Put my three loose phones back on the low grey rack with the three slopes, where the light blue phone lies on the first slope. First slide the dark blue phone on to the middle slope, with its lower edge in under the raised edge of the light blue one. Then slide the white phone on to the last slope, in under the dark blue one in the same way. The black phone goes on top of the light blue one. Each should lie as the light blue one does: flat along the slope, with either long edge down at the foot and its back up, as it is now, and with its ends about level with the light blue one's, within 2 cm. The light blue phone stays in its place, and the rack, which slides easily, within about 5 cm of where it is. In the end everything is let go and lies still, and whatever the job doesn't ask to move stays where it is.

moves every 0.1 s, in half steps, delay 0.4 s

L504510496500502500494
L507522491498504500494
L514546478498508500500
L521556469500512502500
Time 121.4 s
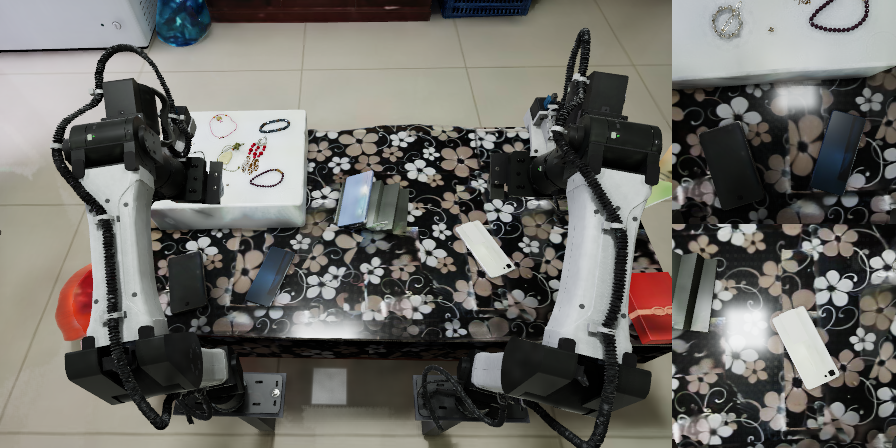C558 R573640358501587549600501496094 L436644361502590544600500495094

L521542473506514503500
L523540477508516503500
L524546481508518503500
L527562477506520501500
L522540485508516501500
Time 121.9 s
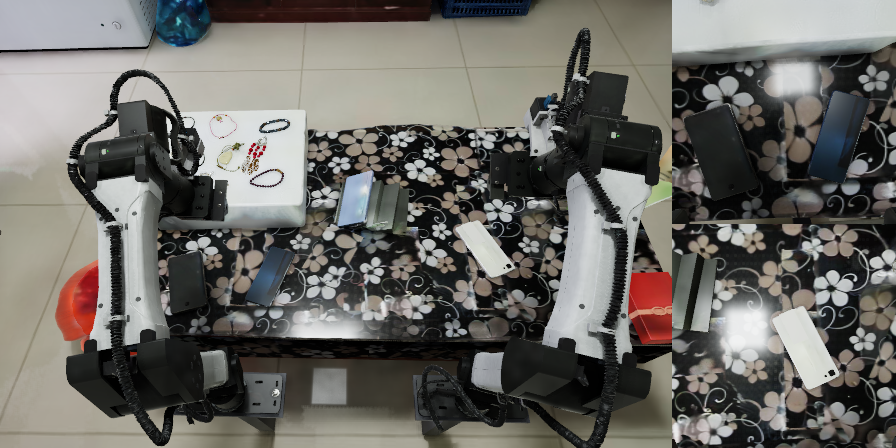C558 R573640358501587549600501496094 L437654356504593538600498494089

L525538487508518501500
L527542487510518501500
L531562476506520499500
L524542483506516499500
L525540487506516499500
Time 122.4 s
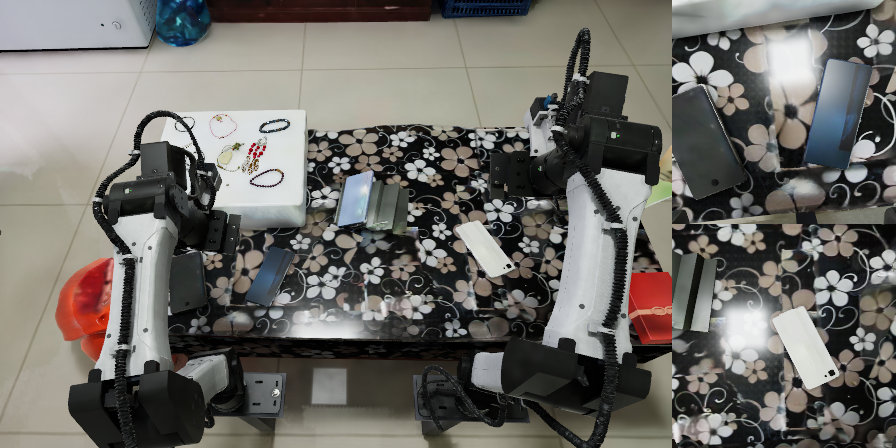C558 R573640358501587549600501496094 L441667350506593536599499486089

L527546487508518499500
L531564476506520499500
L526544483506516499500
L525542487506516499500
L525548489508518499500
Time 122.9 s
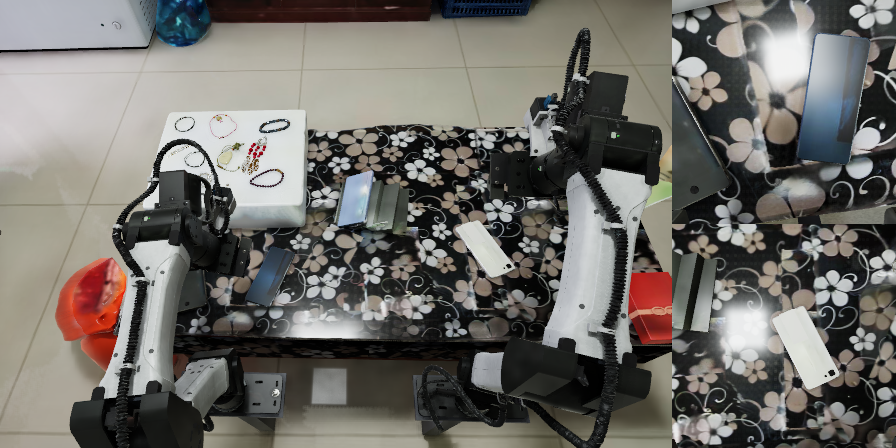C558 R573640358501587549600501496094 L444680344508594533598500478089

L528562479504518500500
L524546483504516498500
L518534498508512499500
L515530508510508499500
L515532506508508497500
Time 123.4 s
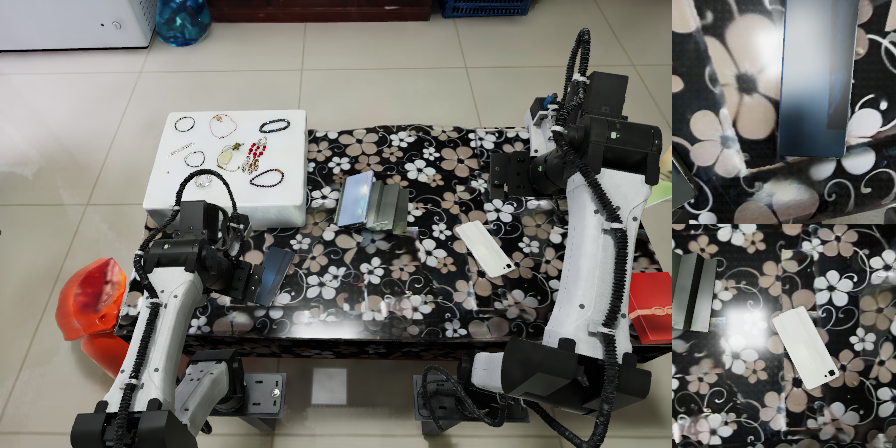C558 R573640358501587549600501496094 L448692339510595531596499471089

L513528507506506497500
L511520509508506497500
L511518509506506497500
L511516507506506497500
L511516507504504498500
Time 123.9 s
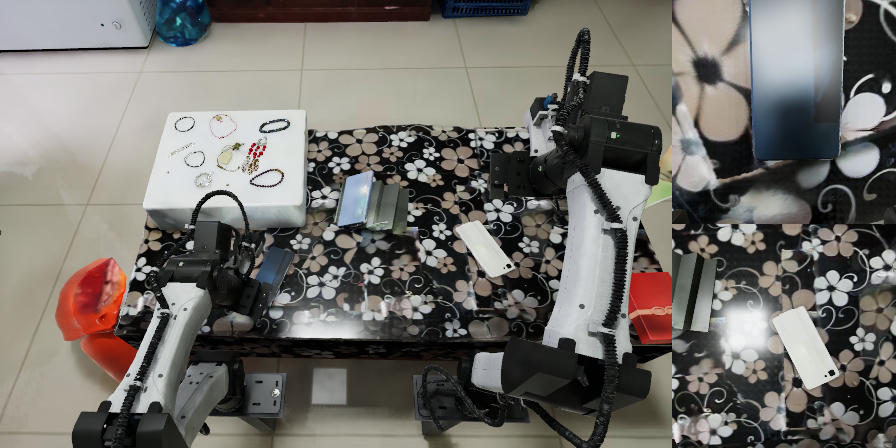C558 R573640358501587549600501496094 L450701336511595529594499466089

L511518507
L511520505
L509514505
L506508503
L506502503
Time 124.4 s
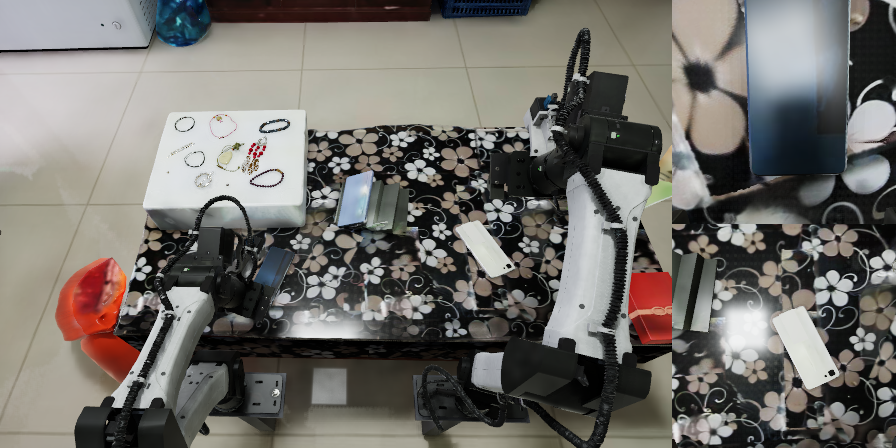C558 R573640358501587549600501496094 L451705337512594531594500465089

L506502501
L506502501
L506502499
L506502499
L506502499
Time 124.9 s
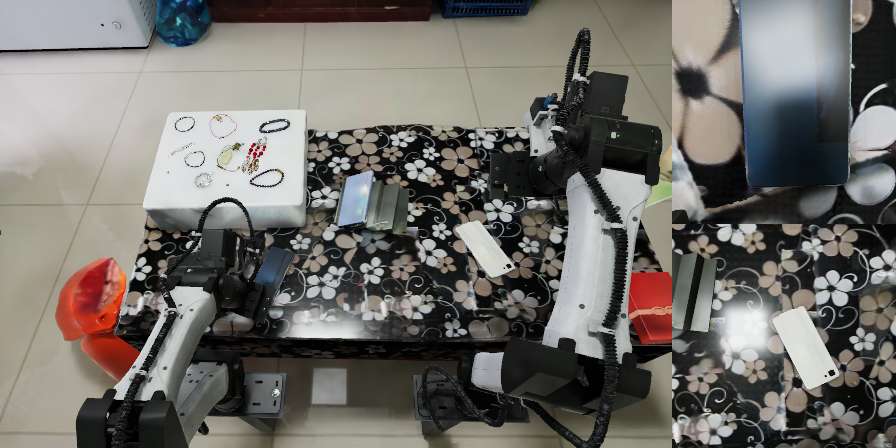C558 R573640358501587549600501496094 L451706337512594531593500465089

L506502499
L506502499
L506502499
L506502499
L506502499
L506502497
L506502497
L504500498
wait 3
L504506500
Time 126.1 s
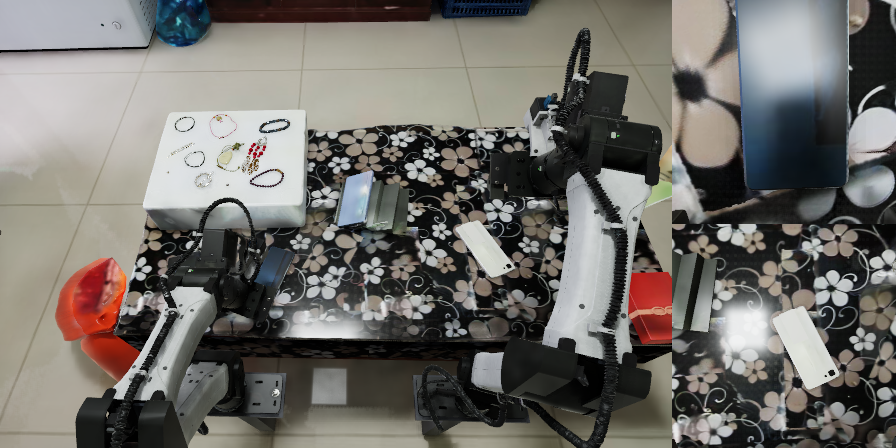C558 R573640358501587549600501496094 L451707337512594532593500464089

L506512499496498498500
L506512499
L506510503
L505512507
L505514509500496500500
L505514511
L503510512
L501510512502494500500
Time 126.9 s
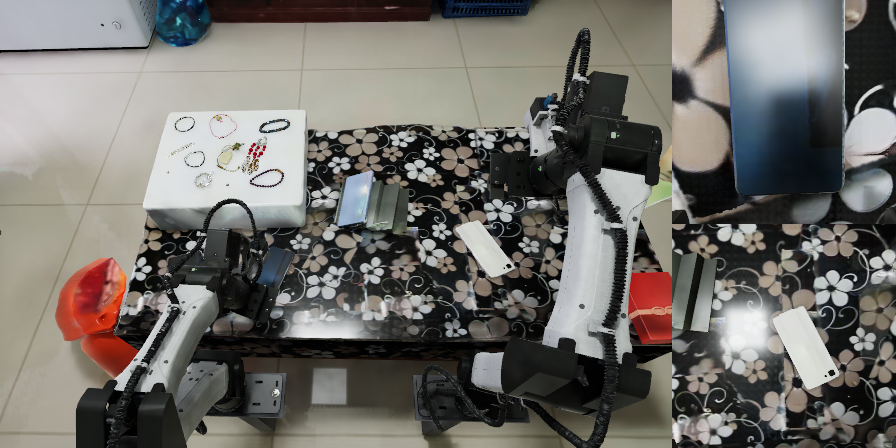C558 R573640358501587549600501496094 L452709337513595530593499464089

L501512512502494502500
L501510510502494502500
L501512510
L497512510502494504500
L495514511502496504500
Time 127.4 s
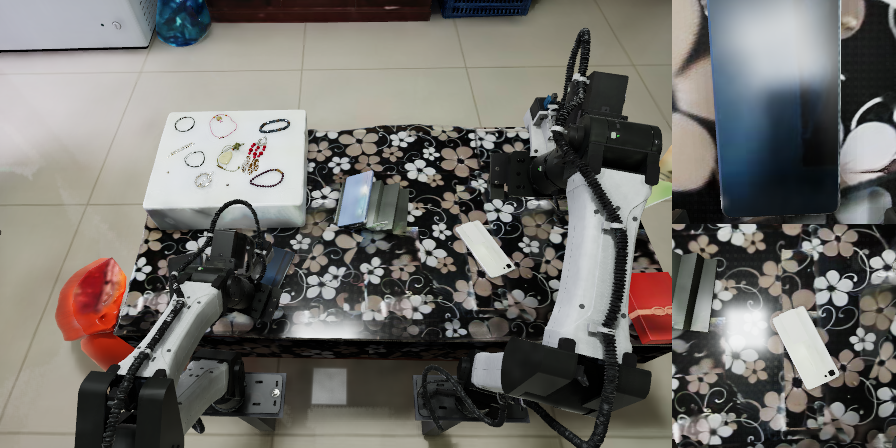C558 R573640358501587549600501496094 L454711339514595529593497464089

L493514509502496504500
L493516509502496504500
L493514509502496504500
L493514509502496504500
L493518505500496504500
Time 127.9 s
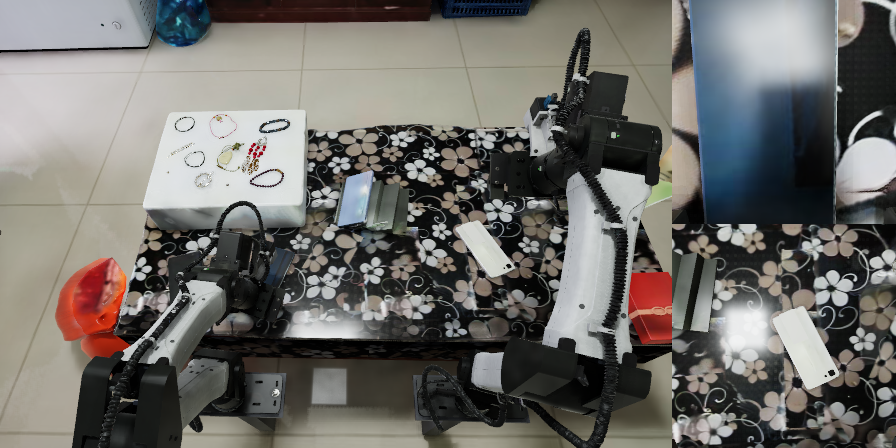C558 R573640358501587549600501496094 L455714339515595529594496465089

L492520499498496504500
L500500500500500500500
L500500500500500500500
hold
hold
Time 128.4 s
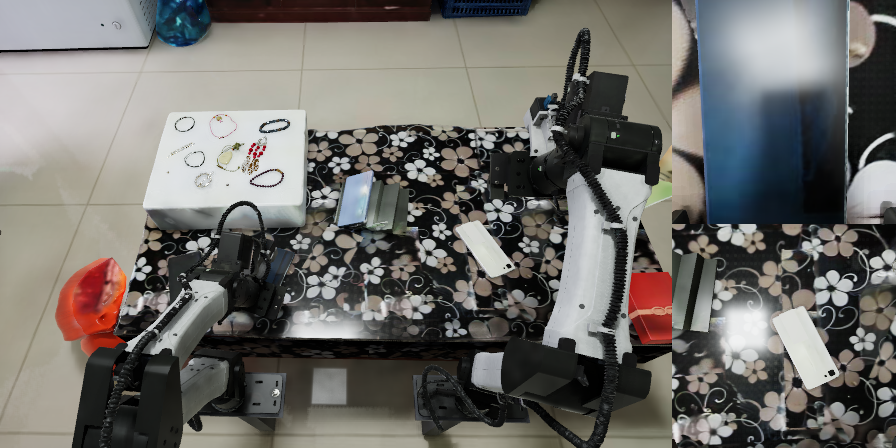C558 R573640358501587549600501496094 L455715342514593533594498465089

L500500496498500500460
L500498496498500500460
L500498496498500500460
L500498496498500500460
L500498496498500500460
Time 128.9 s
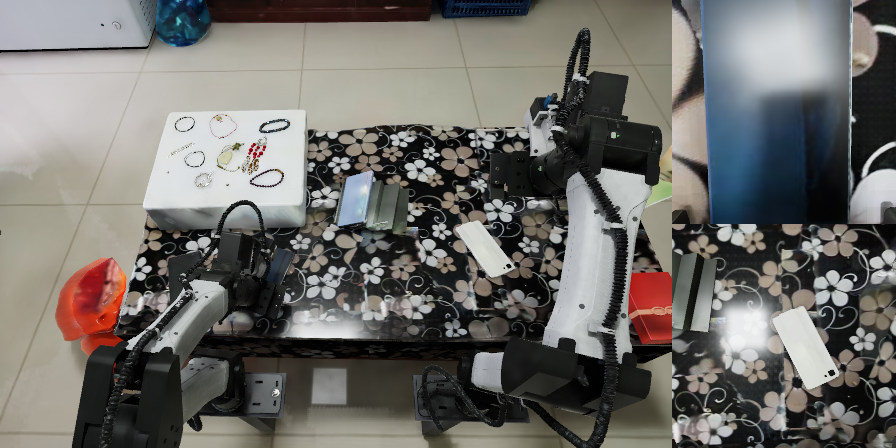C558 R573640358501587549600501496094 L455715343514593534594498465070

L500498496498500500460
L499490490496500500490
L498482484492500501490
L499450488494500501490
L499418494
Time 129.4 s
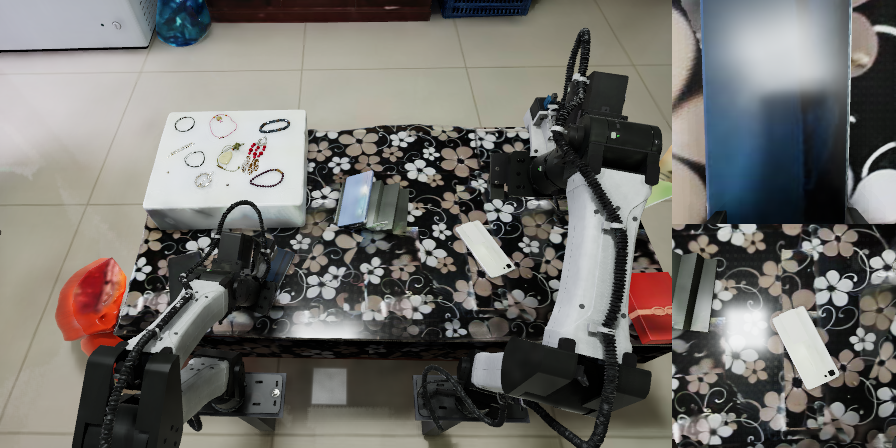C558 R573640358501587549600501496094 L455715343514593534594498465052

L514406502500498496490
L531406508505498493490
L554430514507496487490
L569448518508492483490
L568456528512488480490
L574454544512486479490
